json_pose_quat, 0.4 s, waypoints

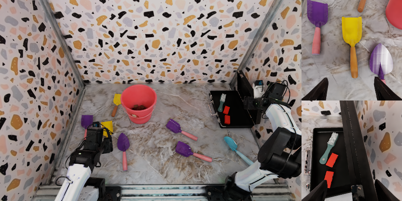R 412 -505 204, 68 -23 -70, -15 -97 17, 76. L 212 308 123, 61 10 -79, 17 -99 0, 70. Camera -138 67 871, 65 -1 -76, -1 -100 0
{"right": {"position": [0.412, -0.505, 0.204], "rotation": [0.108, 0.921, -0.036, 0.372], "gripper": 0.076}, "left": {"position": [0.212, 0.308, 0.123], "rotation": [0.027, -0.942, -0.079, -0.326], "gripper": 0.070}}

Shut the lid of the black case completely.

{"right": {"position": [0.419, -0.470, 0.199], "rotation": [0.111, 0.912, -0.054, 0.392]}, "left": {"position": [0.212, 0.309, 0.123], "rotation": [0.027, -0.942, -0.080, -0.325]}}
